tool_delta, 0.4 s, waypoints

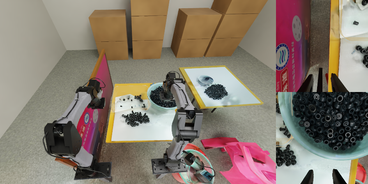R 196 656 519, -3 96 28, 100 1 6, 31. L -267 660 465, -2 96 29, 100 0 5, 30. Camera 831, 0 74 68, 100 0 0

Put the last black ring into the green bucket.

R492495493499501500499 L500500500500500500501
